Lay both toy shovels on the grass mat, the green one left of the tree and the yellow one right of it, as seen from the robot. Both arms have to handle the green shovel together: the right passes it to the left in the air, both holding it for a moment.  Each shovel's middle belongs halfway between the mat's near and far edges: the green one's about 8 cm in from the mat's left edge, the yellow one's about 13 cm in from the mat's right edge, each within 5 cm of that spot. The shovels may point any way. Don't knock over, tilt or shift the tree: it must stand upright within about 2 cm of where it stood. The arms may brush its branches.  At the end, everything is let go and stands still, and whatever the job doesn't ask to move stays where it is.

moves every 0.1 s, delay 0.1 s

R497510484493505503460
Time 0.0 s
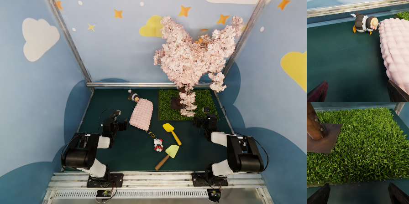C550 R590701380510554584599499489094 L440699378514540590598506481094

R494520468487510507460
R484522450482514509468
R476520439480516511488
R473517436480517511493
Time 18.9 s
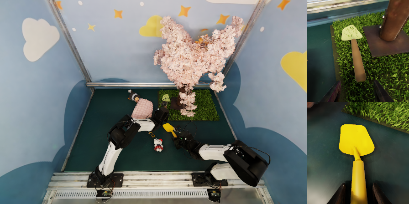C550 R541716348470567568591499542044 L521703396529548583594502466052

R498496504 L507475495505503496500
R498496504 L505475496504502496500
R498497504 L504477496504502497500
R499497504 L503477495504502497500
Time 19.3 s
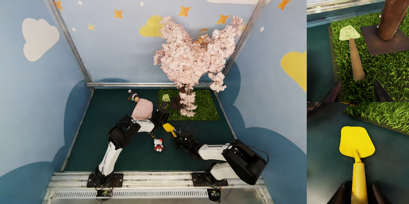C550 R540715349469565569591500542044 L522702396531547583593502464052

R499497503 L503480496503501497500
R499498502 L503488496
L502498497
L499505499
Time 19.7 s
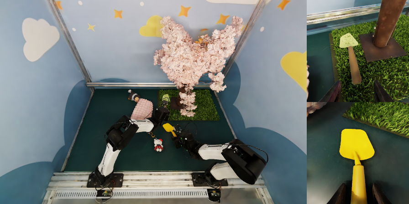C550 R540715349468564570591499542044 L523696395534542584593501463052

L498506500
L498505500
L498505500
L498505500
L498504500
L499504500
L499503500
L499503500
R500500500499500500460 L499503500
R500500500499500500460 L499503500
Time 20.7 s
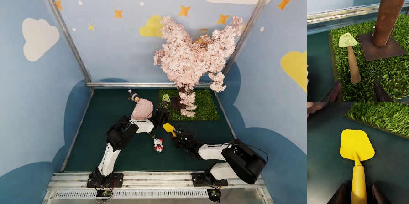C550 R540715349468564570591499542033 L523696395534542584593501462052

R500500500499500500478 L500503500
R500500500499500500481 L500503500
R500500500499500500481 L500502500
R500500500499500500481 L500502501
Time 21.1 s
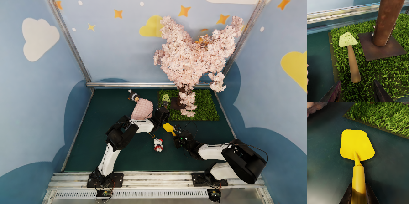C550 R540715350468564570591499542020 L523696395534543584593501462052

R500497496497499498490
R501494492496497497490
R507476497500495501490
R513459504506494505490
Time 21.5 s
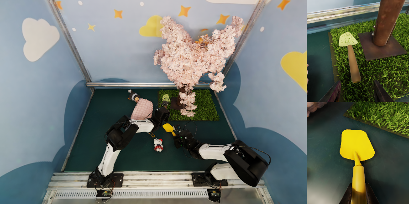C550 R540714348468566567590499544020 L523696395534543584593501463052

R531464513510497507490
R543479516510498505490
R553500518506498502490
R552509520503497501490
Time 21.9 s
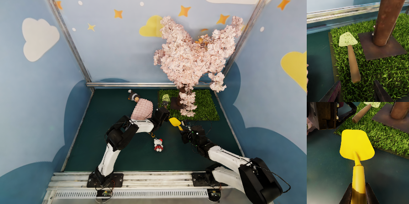C550 R554704354467559574592502539020 L523697395533543584593501463052

R548503532503496502490
R545496543504496502490
R543485558506495501490 L500498500
R541481565507495500490 L500498500
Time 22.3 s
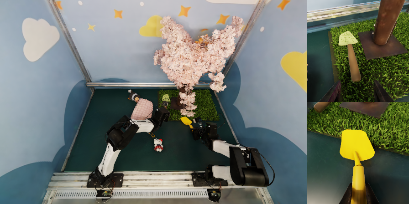C550 R575710363472564572595506531020 L523697395533544584593501463052

R538484565505495499490 L500498500
R535491561502496499490
R531496558499496499490 L500498500
R529499557497497499490 L500498501
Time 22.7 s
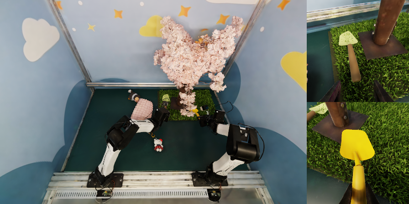C550 R590705387473561575595504531020 L523697395533544584593501463052

R527500557496498498490 L500498501
R525502556496498498490
R523504553497498497490 L501498500
R522506551498499497490
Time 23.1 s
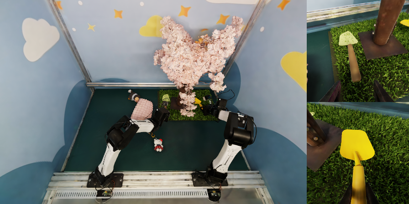C550 R600703408474562574595502532020 L523697395533544584593501463052

R515515535497499497490
R510522522497500498490
R505525506496500499490
R502522501497500499490
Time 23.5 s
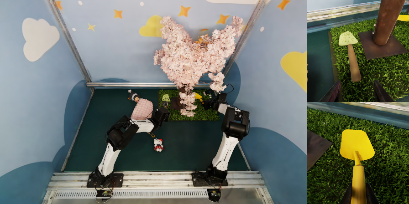C550 R605706421475563573595500532020 L523697395533544584593501463052

R502513501
R502506502
R502504502
R502504502
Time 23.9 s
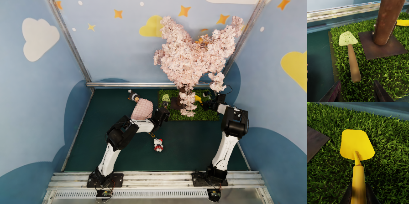C550 R605709420474565572595501533020 L523697395533543584593501463052

R502504502
R502504502
R502504502
R502503502
R501502502
hold
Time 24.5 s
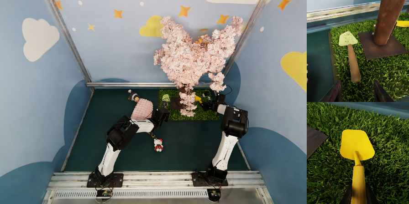C550 R606710420475565572595500533020 L523697395533543584593501463052

hold
hold
hold
hold
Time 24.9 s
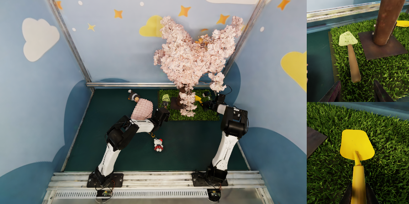C550 R606710421475565572595500532020 L523697395533543584593501463052

R500499500500500500533
R500499500500500500533
R500500500500500500526
hold
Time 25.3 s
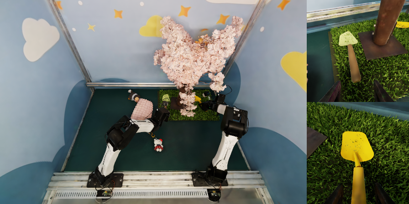C550 R606710421475565572595500532051 L523697395533543584593501463052

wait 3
R499495496498499501500
R497490493496499501500
R504473487498498501500
R511456482500497500500
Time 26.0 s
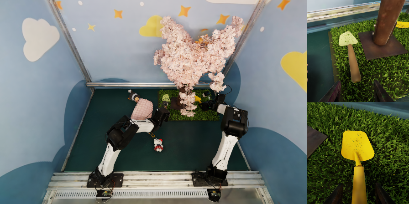C550 R606711420475566571594501533051 L523697395533543584593501463052

R530451469502498500500
R544449460504499500500
R539462462504500501500
R525481465
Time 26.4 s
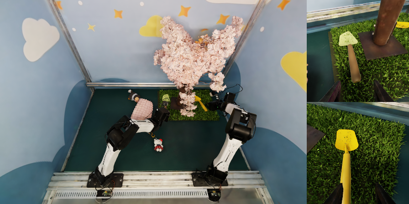C550 R619700413478565572595498530051 L523697395533543584593501463052

R503495477499497503500
R487498487499495503500
R485494492500495503500
R487492494500496502500
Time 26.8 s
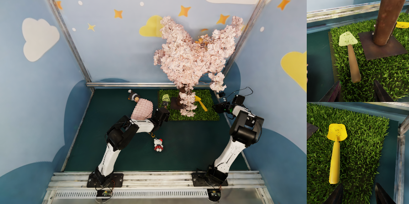C550 R626699407479565573596499529051 L523697395533543584593501463052

R487491494500496502500
R488491495500497502500
R489490496501497502500
R492491497
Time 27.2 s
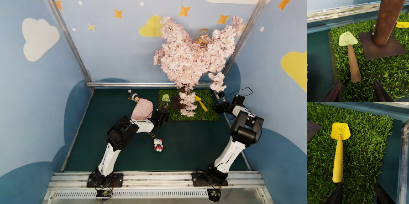C550 R624698406477566572595500531051 L523697395533543584593501463052

R496495498
hold
R500503499
R501503500
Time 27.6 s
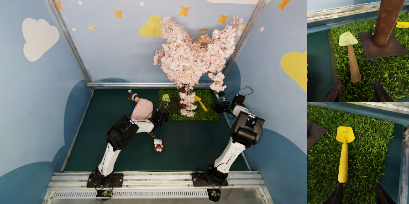C550 R622696405475564572595500533051 L523697395533543584593501463052

R501502500
R501502501
R501502501
R501501501
